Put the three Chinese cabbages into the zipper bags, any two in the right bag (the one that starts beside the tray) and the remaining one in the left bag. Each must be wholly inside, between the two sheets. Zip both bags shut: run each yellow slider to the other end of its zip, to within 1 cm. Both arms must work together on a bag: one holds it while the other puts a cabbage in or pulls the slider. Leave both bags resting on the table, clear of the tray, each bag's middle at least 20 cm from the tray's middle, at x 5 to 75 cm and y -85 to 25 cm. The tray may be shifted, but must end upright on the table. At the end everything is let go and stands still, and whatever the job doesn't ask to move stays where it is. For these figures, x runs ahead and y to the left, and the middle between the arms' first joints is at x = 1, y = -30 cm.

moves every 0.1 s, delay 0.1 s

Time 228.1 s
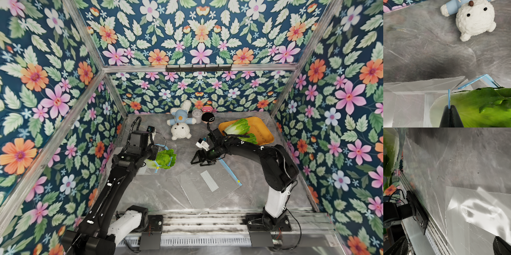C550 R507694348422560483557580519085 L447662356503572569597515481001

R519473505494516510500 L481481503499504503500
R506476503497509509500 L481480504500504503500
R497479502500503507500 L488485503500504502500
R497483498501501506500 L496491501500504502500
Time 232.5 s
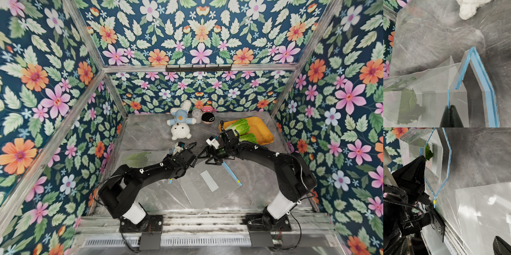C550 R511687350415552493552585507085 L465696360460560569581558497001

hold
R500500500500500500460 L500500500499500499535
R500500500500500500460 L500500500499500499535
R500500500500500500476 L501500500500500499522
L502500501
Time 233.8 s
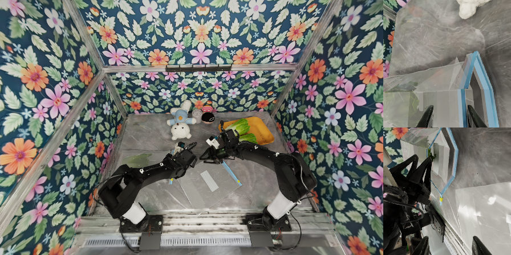C550 R511687350415552493552585507043 L466696360460560569581558496035

L513476490502507503500
L512469487504508504500
L503465478507512507500
L495465470509516511500
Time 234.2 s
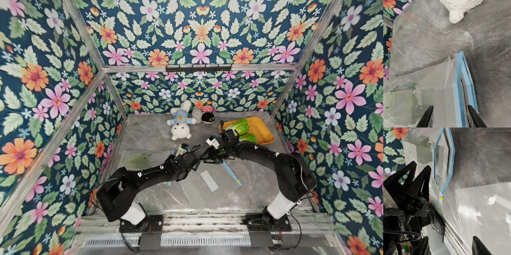C550 R511687350415552493552585507043 L471691356467559574580558489035

L490476475507512512500
R488505493499501500500 L487479475506512514500
R476510485499502500500 L488480475507513515500
R472510484 L486483474506512514500
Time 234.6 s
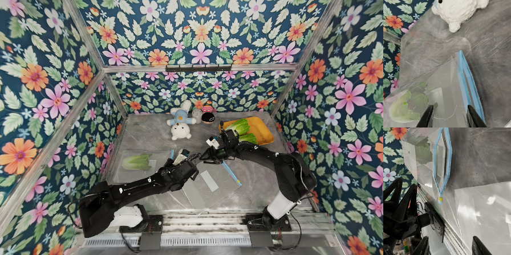C550 R510689347416553492553585506043 L470685346476552582573565481035

R466507485500504502500 L487479472507514514500
R465505491501506503500 L487477472508514514500
R468503494501507503500 L486482474507512515500
R466504492500507504500 L485482472507512515500
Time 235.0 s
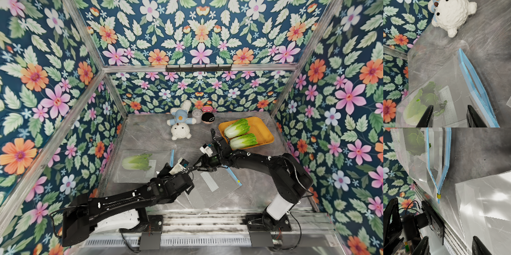C550 R500694339417555491555584504043 L470679336489544589565571473035

R464504493501508504500 L483482471508512517500
R468502494501507504500 L482485474507510515500
R466502492501507504500 L480483474508510514500
R467500494501507505500 L479483476509508514500
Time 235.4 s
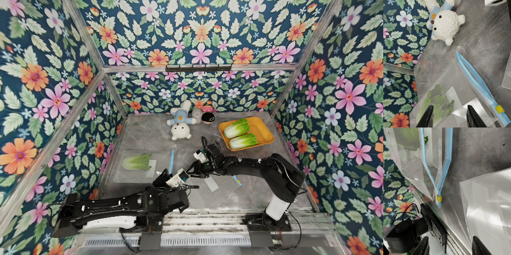C550 R491699334417555493555584501043 L468676327499539592551579467035

R467501493501507505500 L481479476509509512500
R476498497501506504500 L483479487508504507500
R480496500501506504500 L483482497507499504500
R482494502501505505500 L485486504506496502500
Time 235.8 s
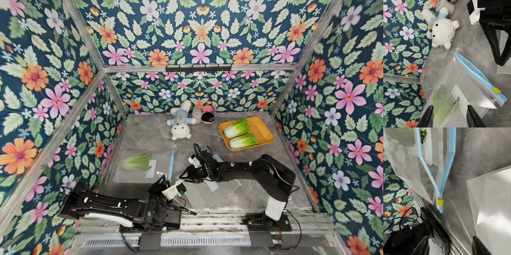C550 R484702330417555495555584499043 L466674320505536593541584465035

R480495499501504505500 L491487503505498501500
R481494498501503504500 L495487503505499500500
R482492499502503505500 L496487503505500500500
R483489502502503505500 L498490502504500500500
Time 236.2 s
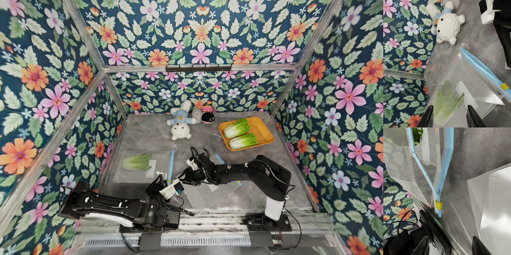C550 R482704328417556496556583497043 L464672320503534594542585468035

R482489503502503505500 L499494501
R482489502502503505500 L500497501
R481487502502503506500
R483485503502503506500
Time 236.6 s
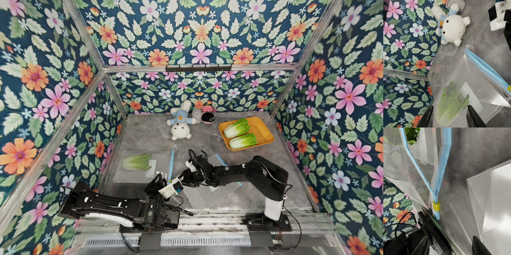C550 R480706327417556497556583496043 L464670321503531595542586470035

R486484505502502506500
R487484507503502506500
R488484506503502506500
R488484506503502506500
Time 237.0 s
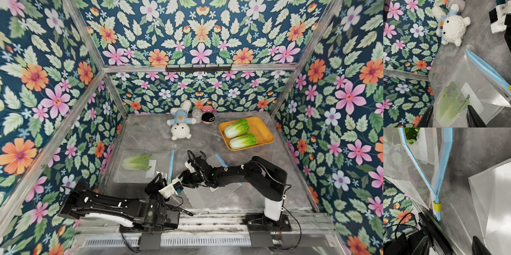C550 R479706327417556498556583496043 L464670321503531595541586470035

R488484505502501506500
R490486504502501505500
R493491503501500503500
R497497501
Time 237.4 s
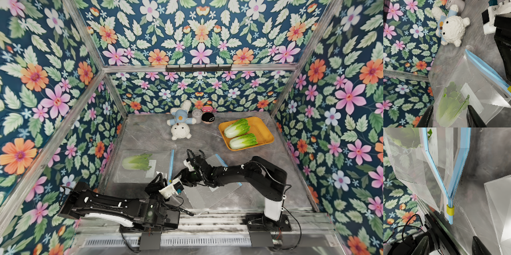C550 R476702328414552500552585497043 L464670321504531595541586470035

hold
hold
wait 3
R495506503
R490511507
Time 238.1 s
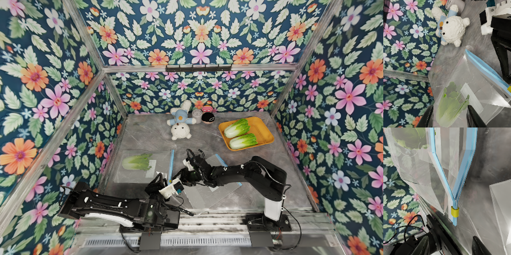C550 R475702328414552500552586497043 L464670321504531595541586470035

R489512508
R489510506
R489505504
R488503503
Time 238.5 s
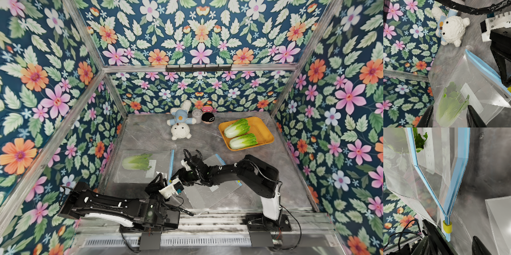C550 R472707330415553499553585496043 L464670321504531595541586470035

R492501502
R493502501
R493502501
R491502501
